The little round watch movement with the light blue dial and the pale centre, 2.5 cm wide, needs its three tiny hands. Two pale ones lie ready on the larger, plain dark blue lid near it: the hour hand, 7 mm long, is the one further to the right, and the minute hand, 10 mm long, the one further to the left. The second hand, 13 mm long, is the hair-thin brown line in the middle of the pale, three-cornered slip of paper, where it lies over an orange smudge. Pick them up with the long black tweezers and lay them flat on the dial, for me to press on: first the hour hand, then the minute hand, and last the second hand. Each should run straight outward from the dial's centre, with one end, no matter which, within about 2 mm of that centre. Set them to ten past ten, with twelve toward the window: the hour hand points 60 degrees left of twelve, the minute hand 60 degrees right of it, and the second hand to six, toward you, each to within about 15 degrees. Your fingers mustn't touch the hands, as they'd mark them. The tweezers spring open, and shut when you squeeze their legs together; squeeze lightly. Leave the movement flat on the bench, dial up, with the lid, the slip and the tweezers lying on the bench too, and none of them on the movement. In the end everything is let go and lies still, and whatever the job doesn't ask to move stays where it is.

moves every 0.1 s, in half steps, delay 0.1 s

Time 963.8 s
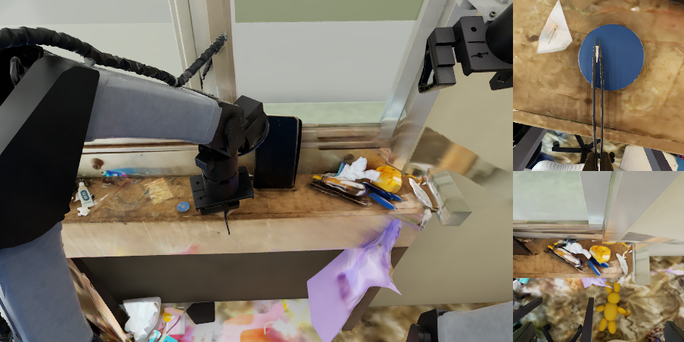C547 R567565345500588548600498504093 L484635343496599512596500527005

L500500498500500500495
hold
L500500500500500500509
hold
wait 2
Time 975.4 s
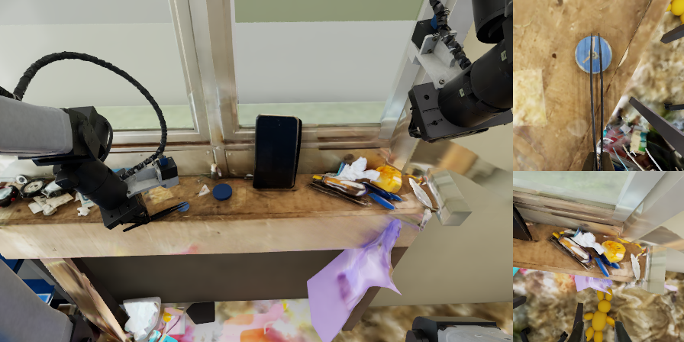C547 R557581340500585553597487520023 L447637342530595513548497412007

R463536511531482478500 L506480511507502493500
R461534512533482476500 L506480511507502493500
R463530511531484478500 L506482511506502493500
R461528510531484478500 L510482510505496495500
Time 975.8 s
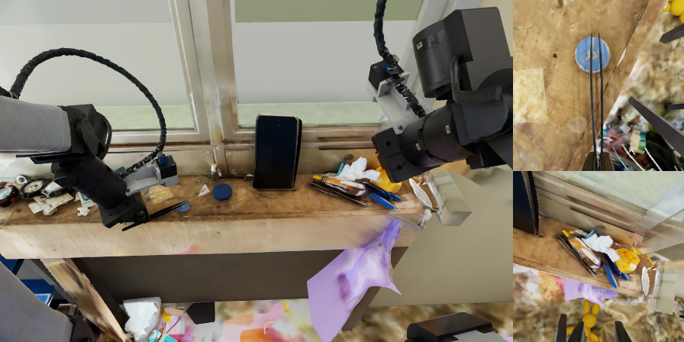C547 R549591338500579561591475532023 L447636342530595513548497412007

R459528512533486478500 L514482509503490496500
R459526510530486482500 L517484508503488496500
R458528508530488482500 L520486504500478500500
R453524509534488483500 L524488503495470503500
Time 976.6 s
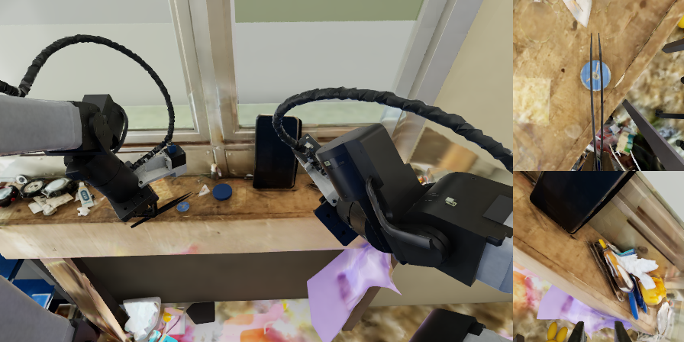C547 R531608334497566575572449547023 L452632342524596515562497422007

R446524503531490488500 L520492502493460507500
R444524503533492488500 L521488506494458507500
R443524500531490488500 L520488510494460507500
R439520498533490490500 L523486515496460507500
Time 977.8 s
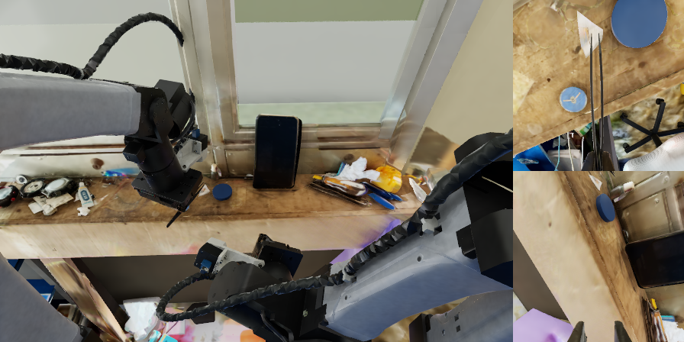C547 R501632325485544588533418547023 L465629342507599510593498463007

R415500489529484498500 L506510511497482504500
R411496486529484498500 L502514509499488504500
R415498485527484495500 L501518506500494502500
R420496482526486493500 L501520506
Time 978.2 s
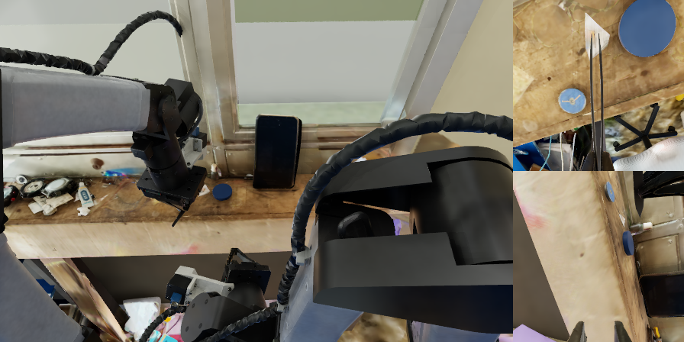C547 R488637322477537590521411541023 L466629343505599509596498471007

R430492482524488493500 L501522506
R440490484522490494500 L501522506
R451490488518492493500 L501522504
R465494491516494493500 L500522502
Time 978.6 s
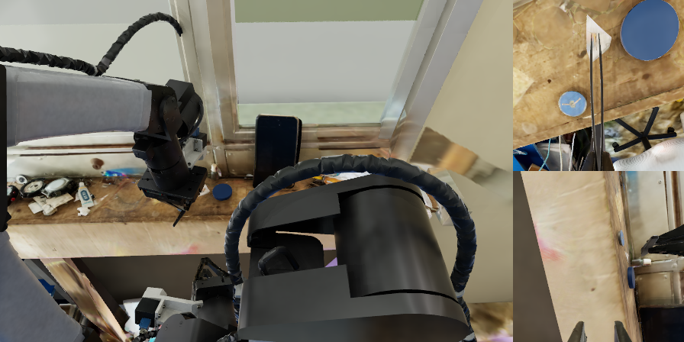C547 R476639318470530590513407535023 L466630344505599509596498472007

R473494492513496495500 L500522502
R479494492511496494500 L500522502
R481494492511498496500 L500522502
R483494492509498498500 L500522502
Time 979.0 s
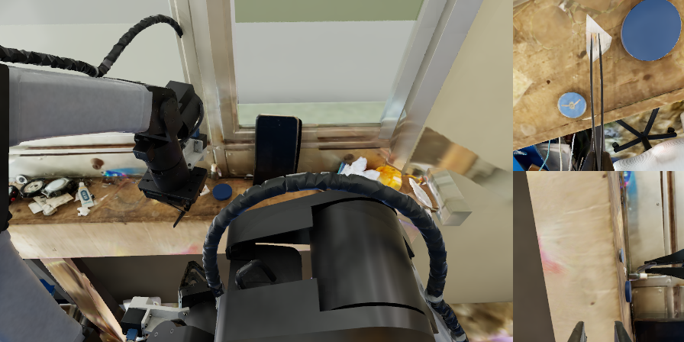C547 R471638317467527590508405531023 L466630343505599509596498472007

R483496494509498498500 L500520500
R485496493509498496500 L500520500
R487498493507500497500 L500520500
R491498494506500499500 L500520500
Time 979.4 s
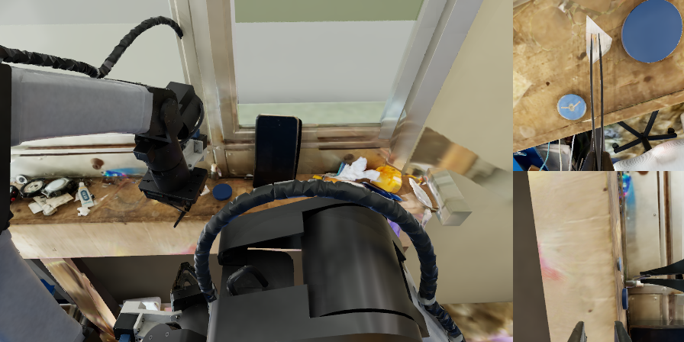C547 R468638316465525590505405529023 L466631344505599509596498472007

L500516502
L500508502
L499502504
hold
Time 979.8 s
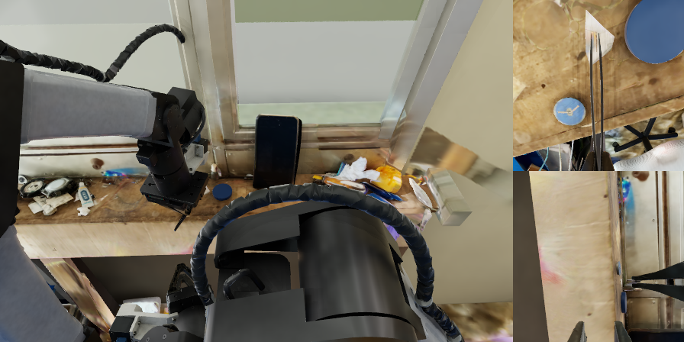C547 R467638316464525590505404528023 L466633344504600509596499472007

hold
hold
hold
hold
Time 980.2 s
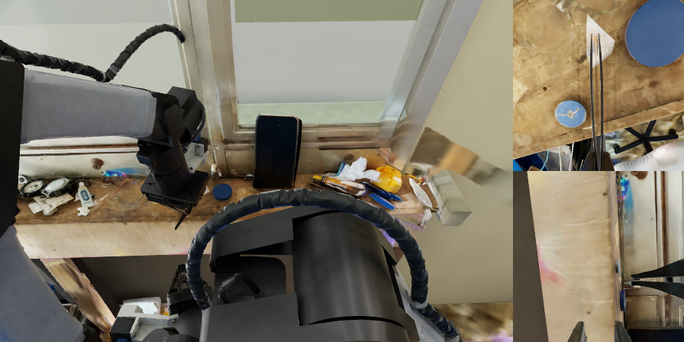C547 R468638316465523591505404527023 L466633344504599509596499472007

hold
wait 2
L500504498
L500508500500502502500
L500508500
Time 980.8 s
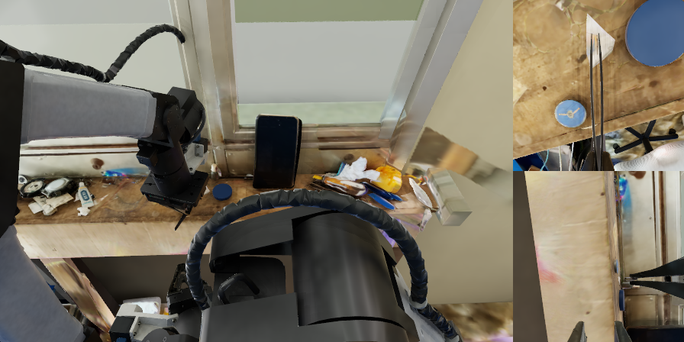C547 R468638316465523591506404527023 L466633344504600509596499472007

L502508502
L501506504
L501506504
L502508502
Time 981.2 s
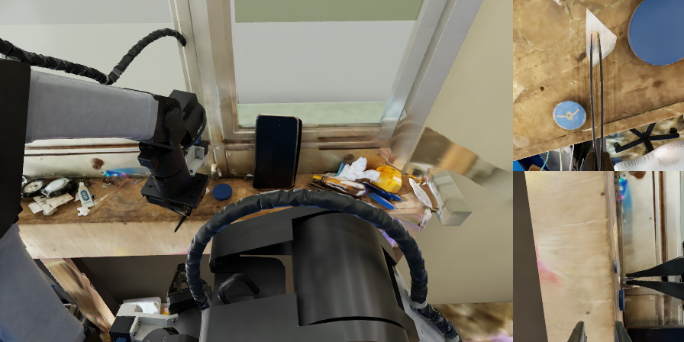C547 R468638316465523591506404527023 L466635344503600508596499472007

L502508502
L502506502
L503502505
L504500503
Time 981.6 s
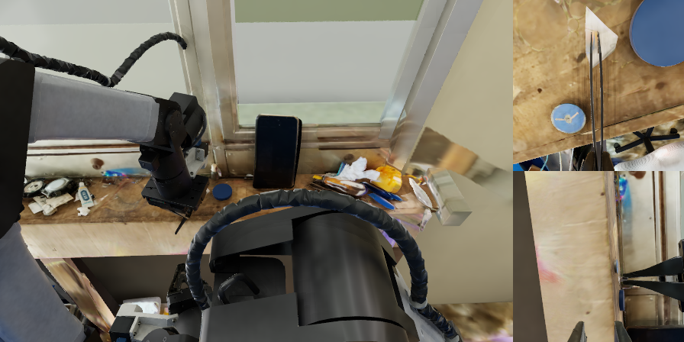C547 R468638316465523591506404527023 L466636344503600508596499472007

L504500503
L502500502
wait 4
L500502500
L500504498
hold
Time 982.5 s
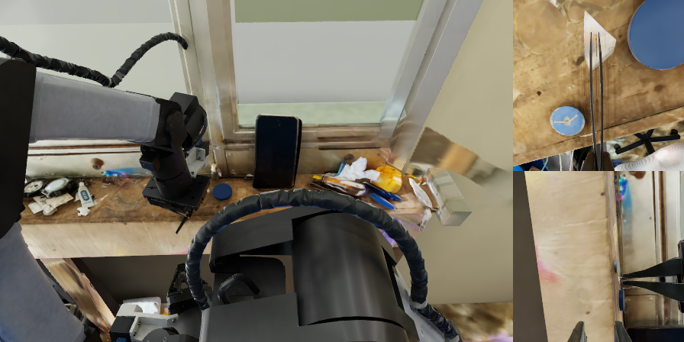C547 R468638316465523591506404527023 L466636344503600509596500471007

hold
hold
hold
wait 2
L500500500500500500495
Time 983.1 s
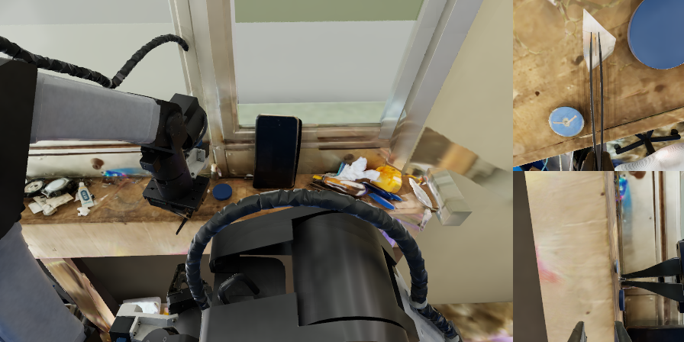C547 R468638316465523591506404527023 L466636344503600509596500471007

L500500500500500500495
L500500500500500500495
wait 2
L500500500500500500509
hold
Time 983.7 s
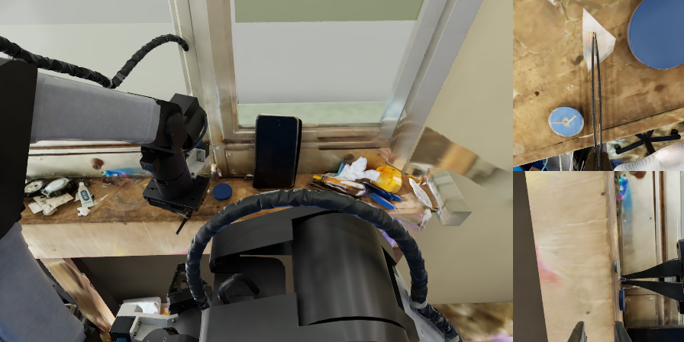C547 R468638316465523591506404527023 L466636344503600509596500471005

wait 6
L500496500
L500494500
L500486500
L500476500
L500470500
L500462502
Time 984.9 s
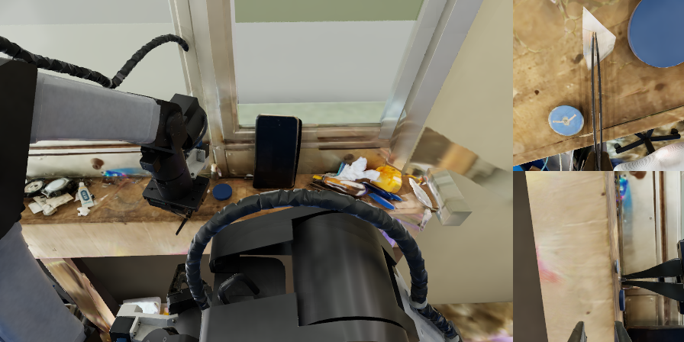C547 R468638316465523591505404527023 L466636343503600508596500471005

L501460504
L502460509
L500466498509494498500
L498470489515488497500
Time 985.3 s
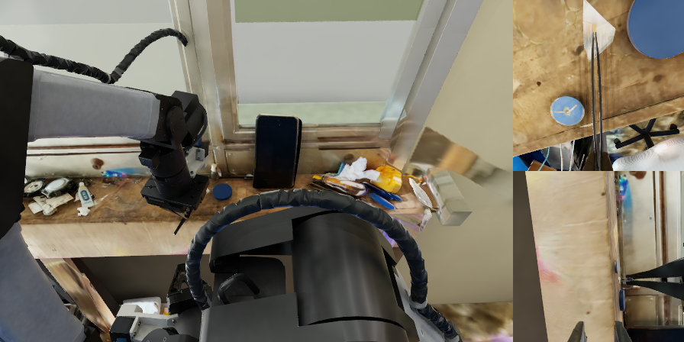C547 R468638316465523591505404527023 L466634342502600506596500471005

L496478471521476496500
L491490455526464495500
L490498457528458493500
L492496472530458494500
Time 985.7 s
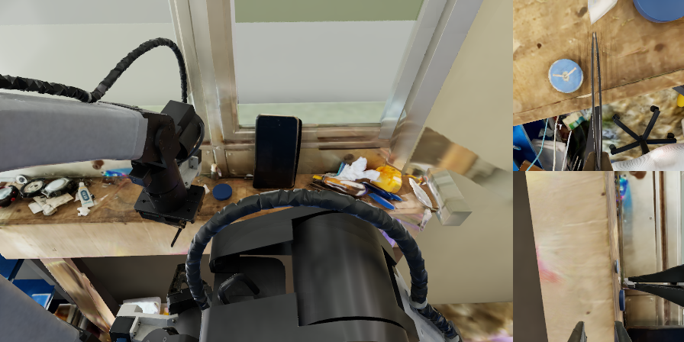C547 R468638316465523591505404527023 L465634334501599513598501480005

L496492491528462493500
L498492502526466493500
L497492504524470495500
L497492504519476496500
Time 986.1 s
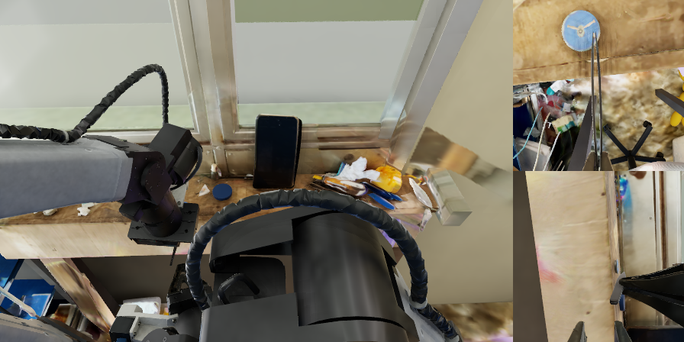C547 R468638316465523591505404527023 L463635329499598522600502495005

L500494508515484497500
L501496515511488496500
L501498515509492496500
L500500512509494498500
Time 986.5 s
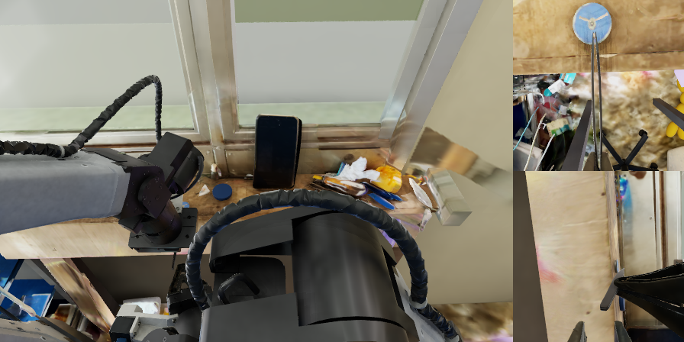C547 R468638316465523591505404527023 L463636328499597526600501501005

L498506510506496499500
L498506510506496499500
L500506510504496499500
L500502510504496499500
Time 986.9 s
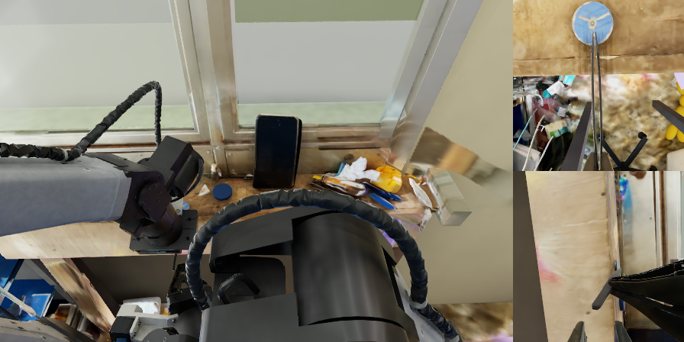C547 R468638316465523591505404527023 L463638328499596527600501502005

L500498510504496499500
L498494508504496499500
L498494508504496499500
L499494506
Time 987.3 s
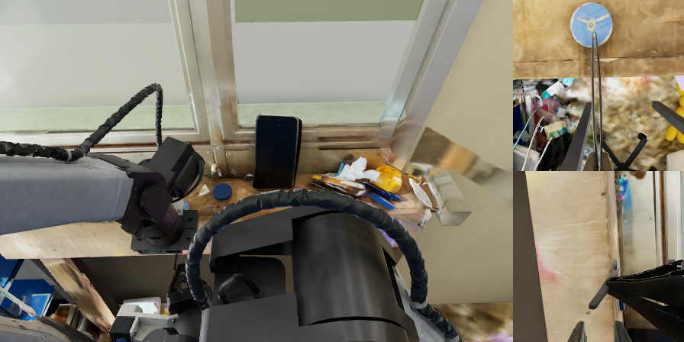C547 R468638316465523591505404527022 L463638329499596527600501502005

L499496506
L499496504
L500496502
hold
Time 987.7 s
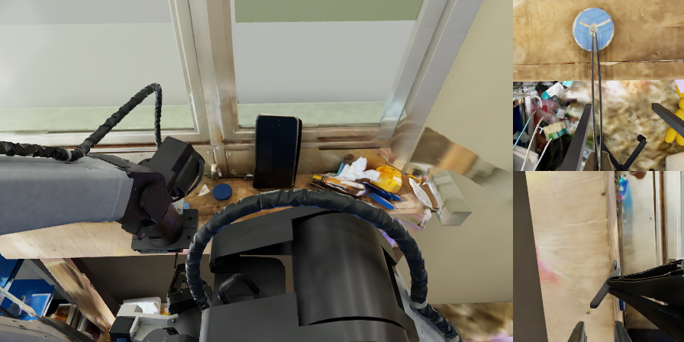C547 R468638316465523591505404527022 L463638329499596528600501503005

hold
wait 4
R502502509 L500502500
R503504515 L502502502500498500500
R499506522 L502504502
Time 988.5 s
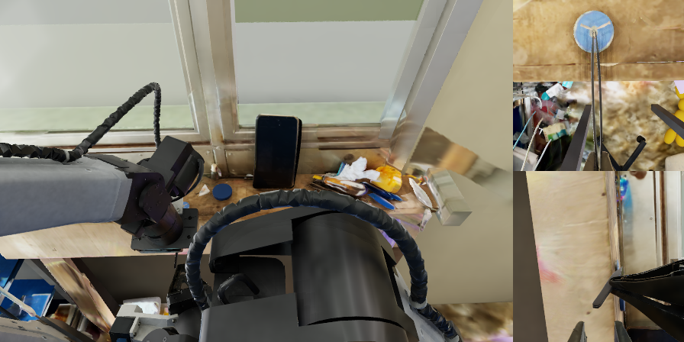C547 R467638316465523591505404527022 L463638329499596529600500503005

R495504525 L502504502500496498500
R492500527 L502504502
R489496522 L500504502
R486494520 L502504500
